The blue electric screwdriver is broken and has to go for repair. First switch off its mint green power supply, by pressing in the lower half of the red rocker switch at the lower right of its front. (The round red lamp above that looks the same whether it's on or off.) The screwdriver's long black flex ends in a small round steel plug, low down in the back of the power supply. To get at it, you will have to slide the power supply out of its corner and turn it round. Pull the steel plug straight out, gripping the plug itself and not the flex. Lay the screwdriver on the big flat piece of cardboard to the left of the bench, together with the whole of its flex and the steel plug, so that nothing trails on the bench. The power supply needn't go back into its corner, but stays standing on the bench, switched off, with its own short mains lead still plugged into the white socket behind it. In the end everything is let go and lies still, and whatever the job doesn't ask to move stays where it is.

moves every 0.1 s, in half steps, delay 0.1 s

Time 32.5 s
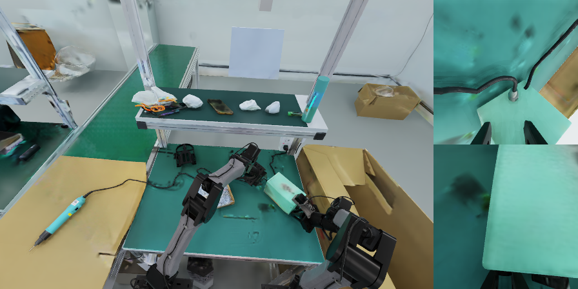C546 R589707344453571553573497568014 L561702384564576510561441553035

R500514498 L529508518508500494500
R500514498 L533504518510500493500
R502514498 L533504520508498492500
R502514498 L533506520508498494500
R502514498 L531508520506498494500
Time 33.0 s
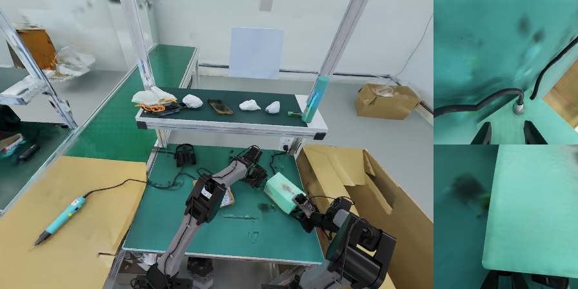C546 R589707344453570553573497568014 L564706384564576510562441552035

R502514498 L529508520506496494500
R502514498 L527506516504496494500
R502514498 L525504517504496494500
R502512498 L527502516504496492500
R502512498 L525504517504496494500
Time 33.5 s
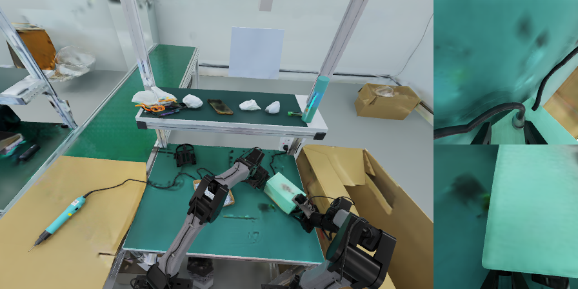C546 R589707344453570553573497568014 L567710385564576510562441551035

R502514498 L523502515504496494500
R502512498 L521502513504496494500
R502512498 L517498511504496494500
R502512498 L515498511504496494500
R502512498 L513498513502496494500
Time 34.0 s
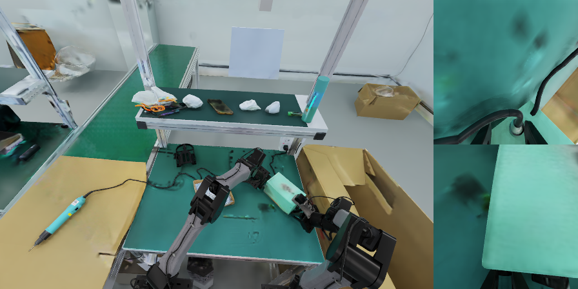C546 R589707344453570553573497568014 L569710386564576511562440551035

R502512498 L511498513502496494500
R502512498 L511498509
R502512498 L506498508
R502512498 L504498504
R502512498 L502498502
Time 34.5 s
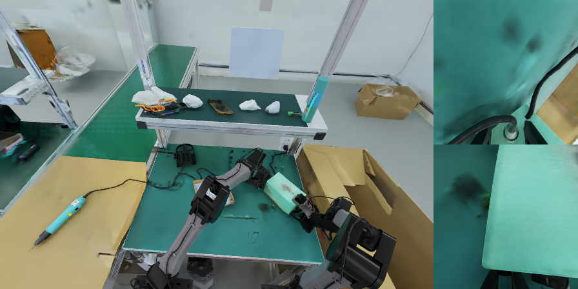C546 R589707344453570553573497568014 L570710387566574513560438551035

R502514498
R502512498
R502512498
R502512498 L500498500500502500465
R502512498 L500498500500502500465
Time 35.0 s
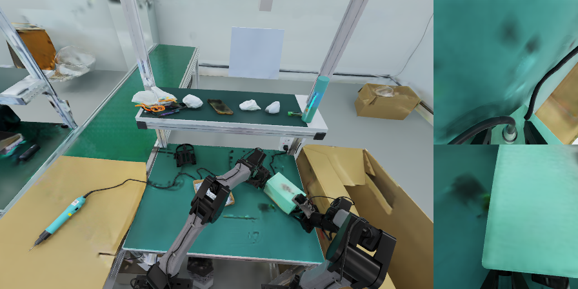C546 R589707344453570553573497568014 L570710387566574513559438551024

R502512498 L500500498500500502486
R502512498 L498500498498500500486
R502512498 L498500498500500500486
R502512498
R502512498
R502512498 L487498513504494504490
R502512498 L475494525508488508490
R502512498 L462490540513482509490
R502512498 L453486553517476513490
R502512498 L446482561523470515490
R502512498 L432478576527464518490
R502512498 L429478578529462520490
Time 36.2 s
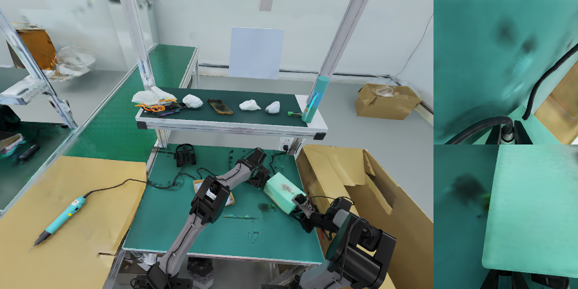C546 R589707344453570553573497568014 L570710387566574514559437551015

R502512498 L427476582529460520490
R502514498 L421476587531458522490
R502512498 L417474589531456524490
R502512498 L413472593534454526490
R502512498 L411472595534454526490
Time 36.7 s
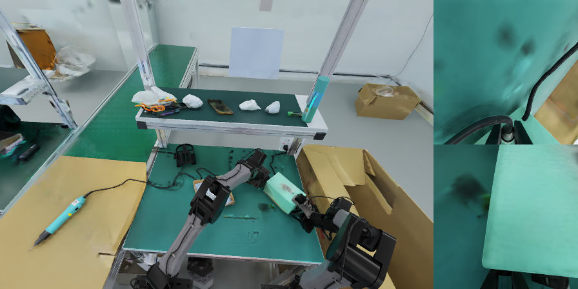C546 R589707344453570553573497568014 L569710389563575520559437551015

R502514498 L421472583529460520490
R502514498 L445464553523472513490
R502512498 L452458541518482505490
R502512498 L448454539514486501490
R502512498 L436452536512490501490
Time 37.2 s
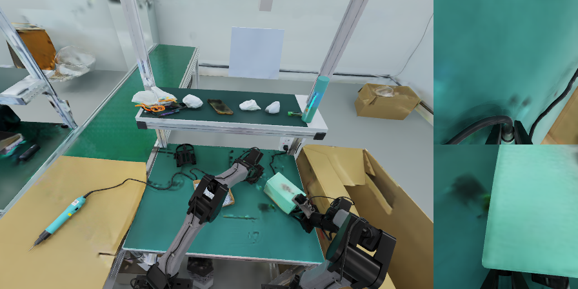C546 R589707344453570553573497568014 L559712399549578538557438554015

R502514498 L422450537510490501490
R502512498 L405442522514490505490
R502512498 L398432506518492507490
R502512498 L408424497522494507490
R502514498 L412414499526496506490
